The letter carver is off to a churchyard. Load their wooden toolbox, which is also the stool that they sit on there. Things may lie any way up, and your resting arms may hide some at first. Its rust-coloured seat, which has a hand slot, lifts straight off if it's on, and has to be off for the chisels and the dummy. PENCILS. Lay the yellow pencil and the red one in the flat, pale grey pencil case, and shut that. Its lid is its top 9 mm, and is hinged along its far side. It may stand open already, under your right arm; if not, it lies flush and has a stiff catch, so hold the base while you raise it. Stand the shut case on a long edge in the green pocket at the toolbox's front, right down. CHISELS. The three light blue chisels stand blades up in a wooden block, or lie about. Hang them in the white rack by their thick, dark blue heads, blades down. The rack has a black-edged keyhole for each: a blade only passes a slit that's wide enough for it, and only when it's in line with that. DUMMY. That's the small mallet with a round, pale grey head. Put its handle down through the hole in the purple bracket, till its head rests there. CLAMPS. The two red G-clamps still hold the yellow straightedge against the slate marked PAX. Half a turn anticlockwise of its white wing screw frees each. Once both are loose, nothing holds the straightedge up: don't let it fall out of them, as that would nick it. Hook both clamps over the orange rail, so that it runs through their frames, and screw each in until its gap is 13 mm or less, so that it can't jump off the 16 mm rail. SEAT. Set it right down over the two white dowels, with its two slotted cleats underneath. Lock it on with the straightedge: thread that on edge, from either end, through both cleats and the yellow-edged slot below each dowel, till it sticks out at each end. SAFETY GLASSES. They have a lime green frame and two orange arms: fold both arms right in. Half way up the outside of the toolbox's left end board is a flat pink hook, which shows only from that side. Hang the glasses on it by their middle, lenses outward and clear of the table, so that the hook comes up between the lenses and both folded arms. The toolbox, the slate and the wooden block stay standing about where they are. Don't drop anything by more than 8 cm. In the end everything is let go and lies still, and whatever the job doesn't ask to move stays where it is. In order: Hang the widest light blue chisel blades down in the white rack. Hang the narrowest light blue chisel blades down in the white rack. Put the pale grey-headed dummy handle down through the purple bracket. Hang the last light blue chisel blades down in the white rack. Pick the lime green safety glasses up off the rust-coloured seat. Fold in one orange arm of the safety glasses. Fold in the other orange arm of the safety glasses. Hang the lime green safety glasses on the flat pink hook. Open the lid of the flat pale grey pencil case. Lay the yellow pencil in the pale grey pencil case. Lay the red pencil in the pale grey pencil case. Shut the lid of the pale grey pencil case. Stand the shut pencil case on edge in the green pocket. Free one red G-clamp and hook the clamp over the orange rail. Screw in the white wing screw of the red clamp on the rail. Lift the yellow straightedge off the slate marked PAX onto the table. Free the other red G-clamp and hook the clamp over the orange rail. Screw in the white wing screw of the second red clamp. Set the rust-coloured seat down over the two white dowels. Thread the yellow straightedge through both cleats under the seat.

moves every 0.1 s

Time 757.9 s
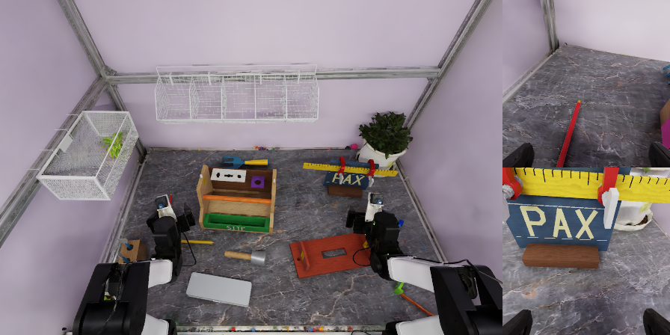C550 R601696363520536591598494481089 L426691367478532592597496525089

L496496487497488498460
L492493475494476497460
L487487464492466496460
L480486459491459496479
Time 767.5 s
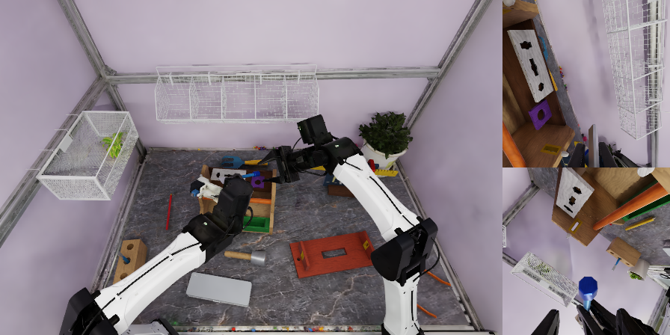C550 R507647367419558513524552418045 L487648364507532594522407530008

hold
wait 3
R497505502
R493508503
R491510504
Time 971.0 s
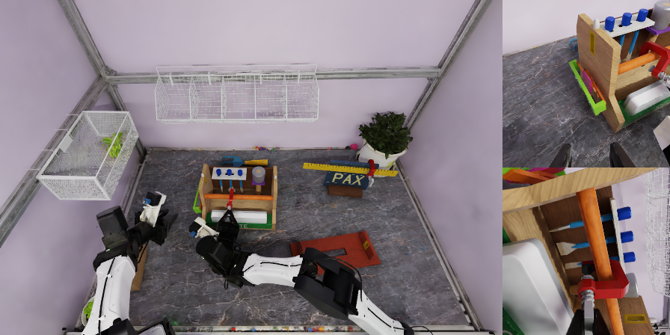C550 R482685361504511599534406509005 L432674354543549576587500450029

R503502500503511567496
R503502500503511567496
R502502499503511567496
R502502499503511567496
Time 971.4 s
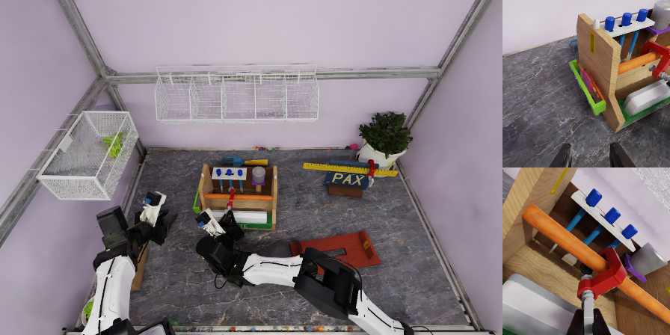C550 R483688360507510599582443501005 L432674354543549576587500450029

R502502499503511567496
R502502499503511567496
R501502499504510567496
R501502500504510567496
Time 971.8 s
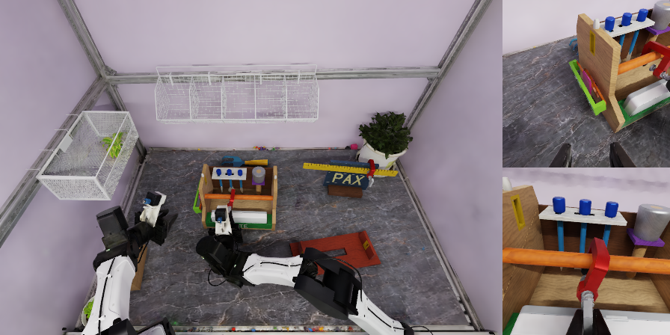C550 R483690360509512599600501491005 L432674354543549576587500450029

R501503500506509567496
R501504499506509567496
R503506500507509567496
R503509502507509567496
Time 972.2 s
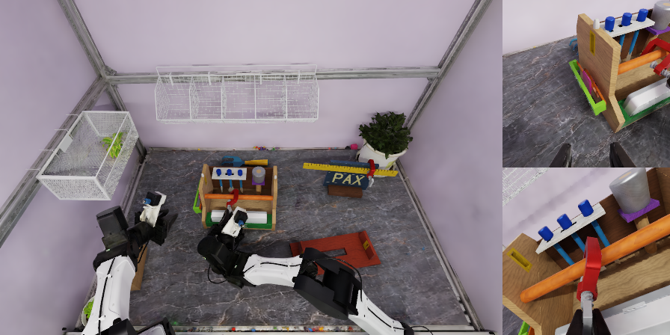C550 R481691360509511599580559486005 L432674354543549576587500450029

R504511502507508566496
R504511502508508567496
R504511502508507568496
R504511502508507568496
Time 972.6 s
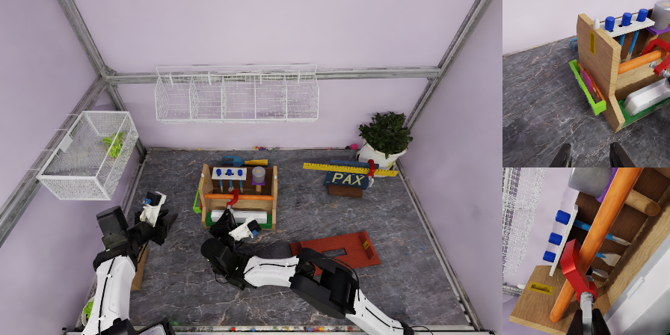C550 R478692361508509599531594489005 L432674354543549576587500450029

R504511502507506568496
R504510501507505568496
R503510501505504558496
R503510500504503547496
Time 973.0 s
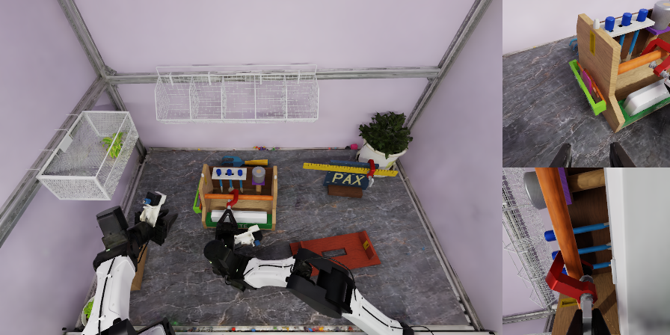C550 R476691361507507600475597494005 L432674354543549576587500450029

R503510500503503531496
R503510500502502520496
R503509500501502513496
R503509500500502509496
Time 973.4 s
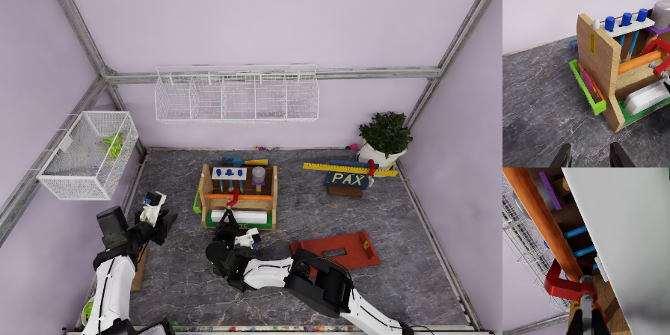C550 R475691361506506600460591497005 L432674354543549576587500450029

R503509500500502507496
R503509500500502506496
R503509500499502504496
R503508500498502502496
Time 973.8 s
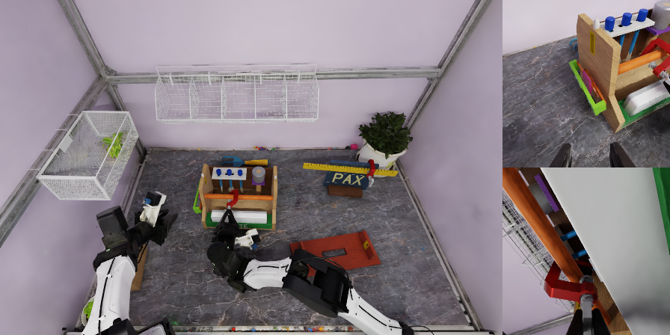C550 R475691361506504600454589499005 L432674354543549576587500450029

R503508500
R503507500497502499496
R503507500497502498496
R503507500497502498496
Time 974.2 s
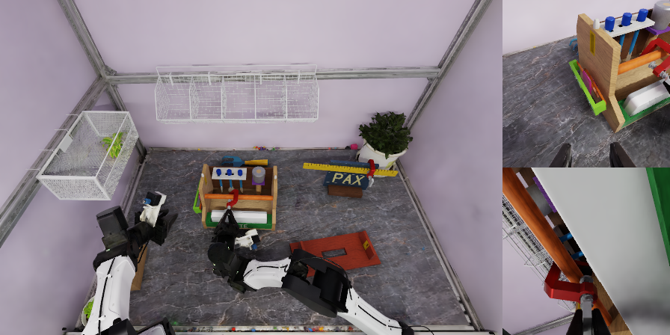C550 R475691361506503600452588500005 L432674354543549576587500450029

R503507499497502498496
R502506500497501498496
R499503500497499498496
R498501500497498499496
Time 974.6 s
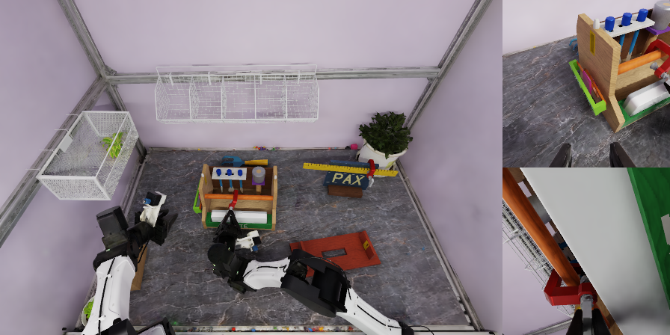C550 R477693361509504600454589501005 L432674354543549576587500450029

R497501500497498499496
R497501500497498499496
R497501500497498499496
R497500500498498500496
R497500500
R497500500
R498500500
R498500500
R498500500
R499497501498498494496
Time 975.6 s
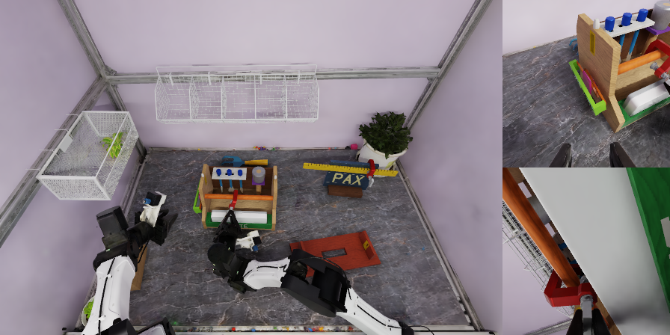C550 R477693362509504599454589501005 L432674354543549576587500450029

R500495502496498488496
R501494503494498483496
R502492504493498481496
R502493505492498481496
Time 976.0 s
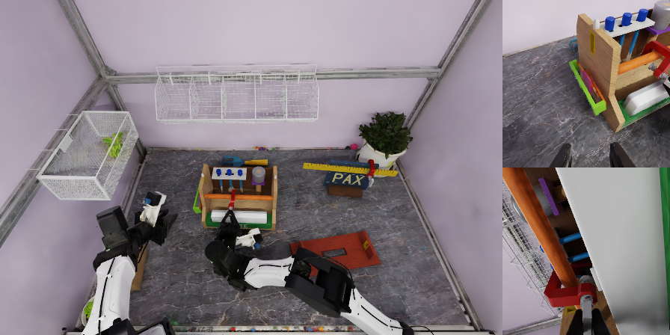C550 R477693362507509599468594494005 L432674354543549576587500450029

R503494505492499481496
R503495505493499484496
R502495506495500487496
R501494505497500491496
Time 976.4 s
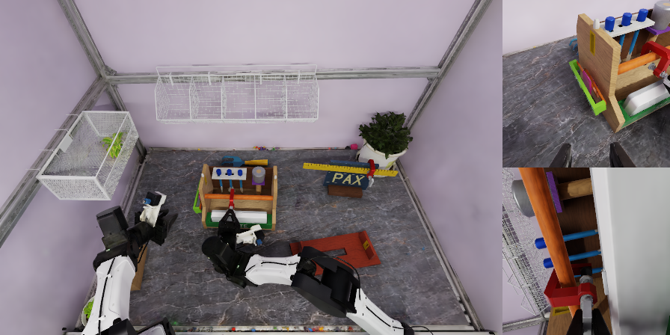C550 R478693362507515599481597487005 L432674354543549576587500450029

R501495505498500494496
R501494504499500497496
R501494504
R501494504
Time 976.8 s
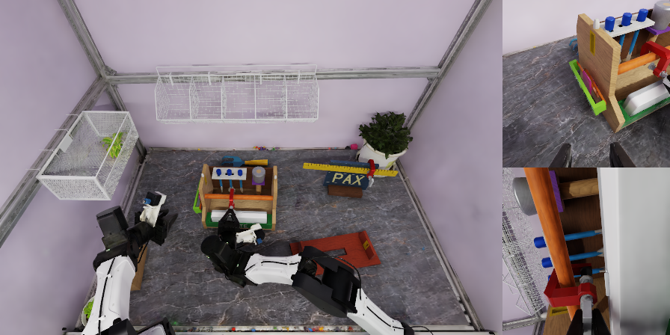C550 R478693362508516598484598486005 L432674354543549576587500450029

R501495504
R501495504
R501495503
R501495502
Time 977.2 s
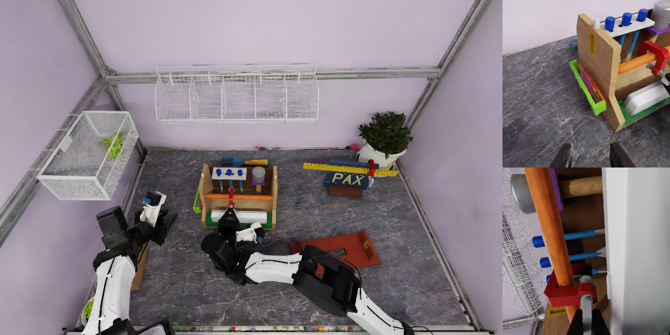C550 R478693363507517598486598484005 L432674354543549576587500450029

R501495500
R501495500
R501495500
R501495500
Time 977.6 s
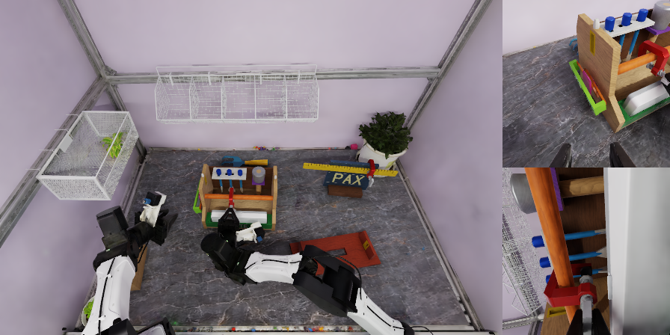C550 R478693363507517598486598484005 L432674354543549576587500450029

R501496500
R501496500
R501497500
R501497500
R501497500
R501497500
R501497500
R501497500
R501497500
R500497500
R500497500
R500497500
R500497500501501501514
R501497500501501501513
R500497500501501501510
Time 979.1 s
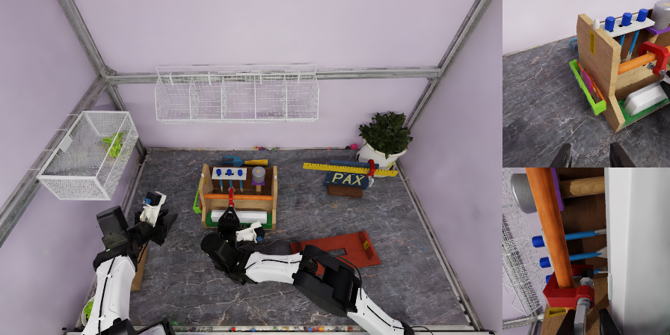C550 R478693363507517598487598484017 L432674354543549576587500450029

R500497500
R500497500
R500498500
R498497494
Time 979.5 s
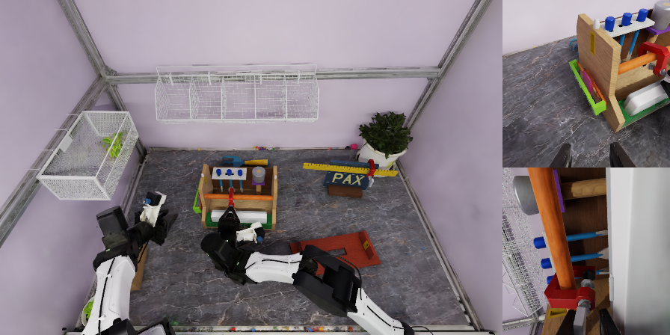C550 R478693363508516598486598485017 L432674354543549576587500450029

R497497488
R497495484
R498494481
R498497482499498492500
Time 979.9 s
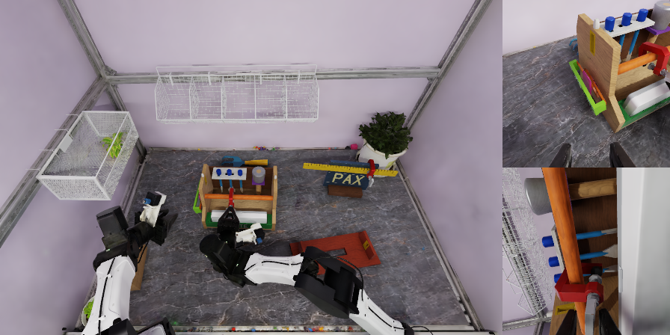C550 R478690361509515598485598486017 L432674354543549576587500450029

R499502487498497483500
R501507492497495462500
R502510495496492443500
R502509495496490429500
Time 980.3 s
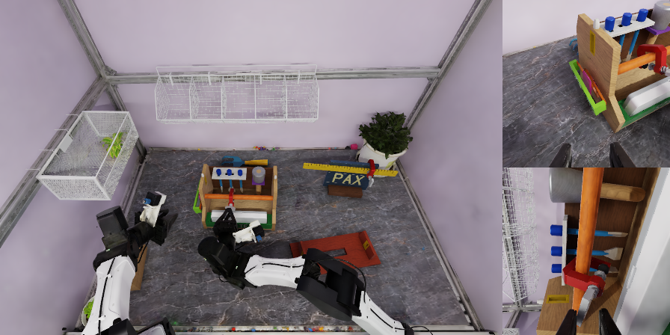C550 R479690359509514599517597484017 L432674354543549576587500450029

R501508495496489421500
R500508495496488417500
R500508496495488415500
R499508496495488414500
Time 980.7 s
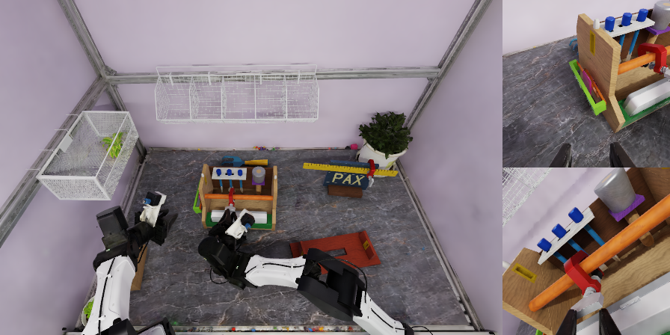C550 R483689359511512599580558484017 L432674354543549576587500450029

R499508496495488414500
R498505496495487415500
R498504497495487415500
R497502497495487416500
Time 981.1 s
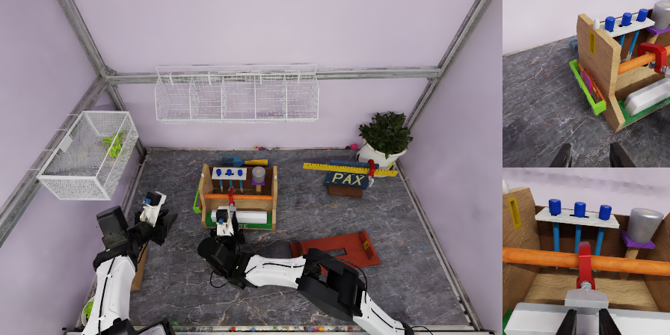C550 R485688358509511599598480493017 L432674354543549576587500450029

R496500497496487417500
R496498497496488420500
R495497498497488422500
R495497498497489431500
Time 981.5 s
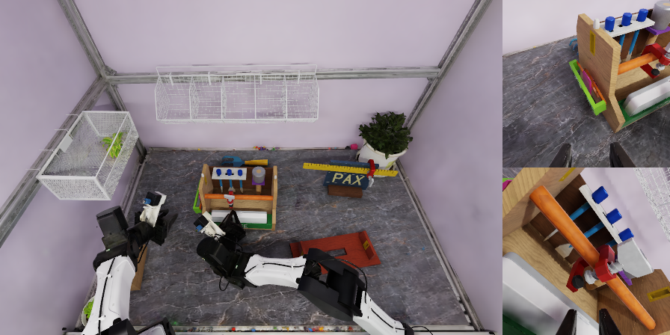C550 R485685359506511599556417506017 L432674354543549576587500450029

R496498497498491439500
R496499497498494459500
R496499497499496476500
R495499497499497488500
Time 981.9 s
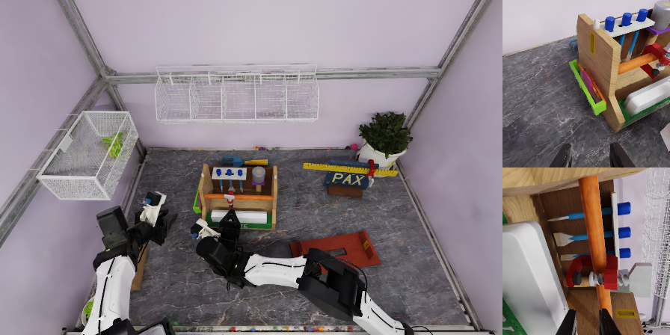C550 R483684359505512599517402511017 L432674354543549576587500450029

R495500497500498495500
R495500497
R495500497
R496500497
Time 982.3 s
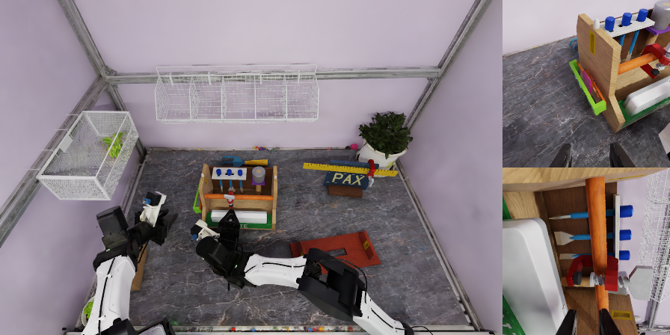C550 R483683359505512599512401511017 L432674354543549576587500450029

R496500497
R497501498
hold
hold
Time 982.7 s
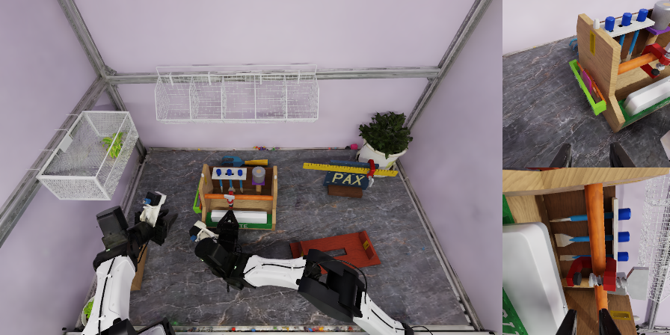C550 R482683358504512599513401511017 L432674354543549576587500450029

hold
R500502501
R500502501
R500502501
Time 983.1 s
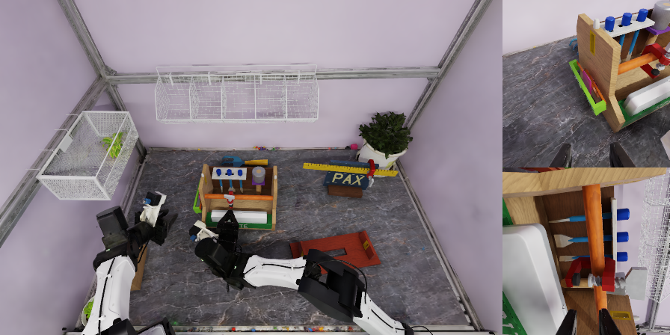C550 R482683358504512599514402511017 L432674354543549576587500450029

R500503501
R500503501
R500503501
R500503501
R500503501
R500503500
R501503500
R501503500
R501503500
R501503500
R515497485500500501505 L512498502494489494495
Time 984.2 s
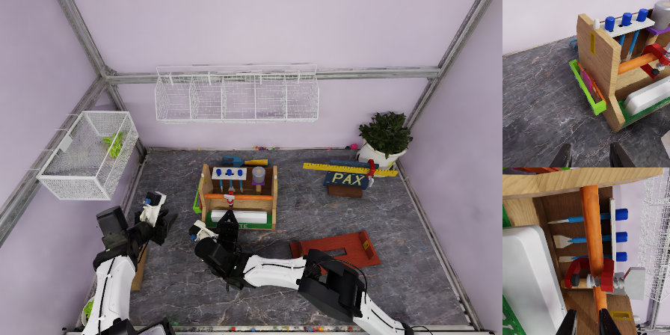C550 R482683358504511599515402511018 L432674354543549576587500451028

R529491469500500503505 L523496505487478487495
R551486469502502512500 L531494506482469482500
R560469477505504525500 L526494507479461479500
R566460490508506536500 L517497508476455478500
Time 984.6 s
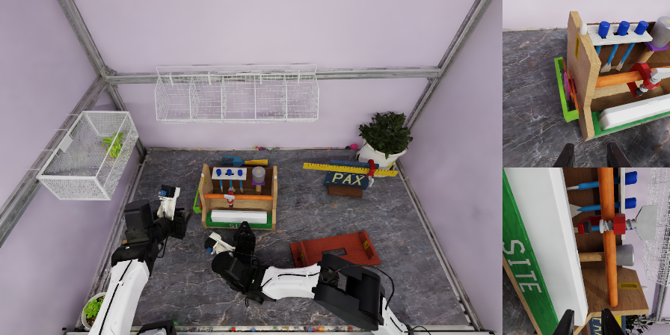C550 R497685349503513599520403512021 L445673355536556575593481470024

R567462496509506540500 L513495509476452478500
R570468499509506541500 L512495509476450479500
R568473499508505541500 L511500506474450479500
R566474499508504541500 L511502504474450479500
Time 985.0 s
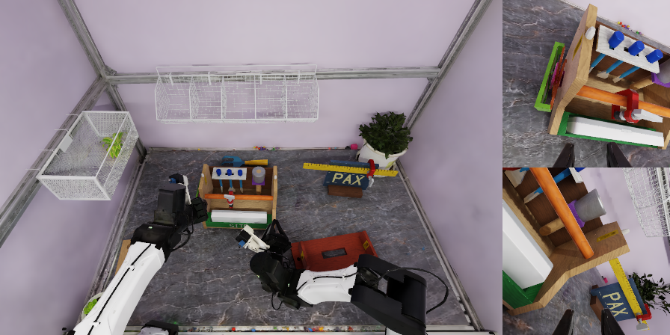C550 R521680347508508599551414503021 L456669358521569570591459513024

R564474500509503541500 L512502501474450480500
R564478503509502539500 L514502498474451481500
R564482506509501537500 L516503496474453481500
R563486510508500534500 L516504494473453482500
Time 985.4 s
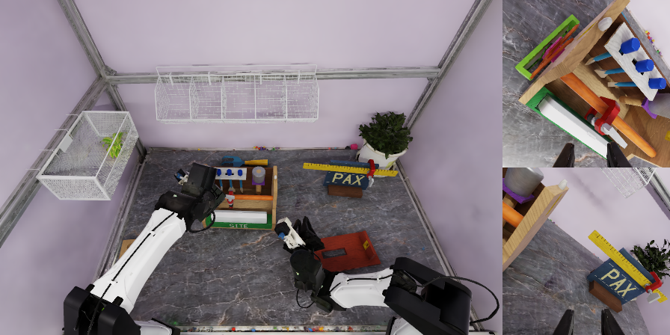C550 R545678347513504599576436492021 L467667360511581557567451556024

R561488513508499532500 L516505492472454482500
R558491517508498530500 L515507493471458486500
R556494519508497528500 L514509492470463488500
R553497521508496526500 L511514494469470492500
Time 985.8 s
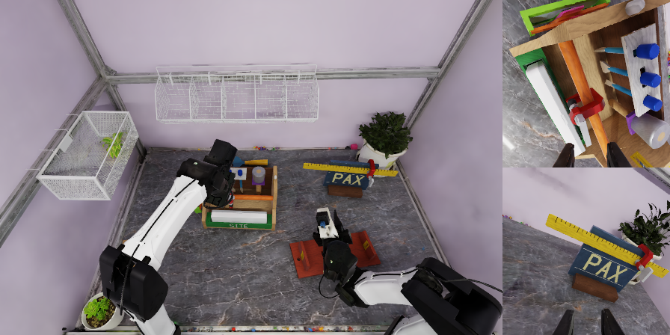C550 R568680353520502598589459483021 L476665364508591540532459586024

R550497521508494524500 L509517494467477495500
R548497521508493523500 L504518492470485499500
R546500522507492522500 L499517487474491501500
R545504522506492521500 L492514480480495503500
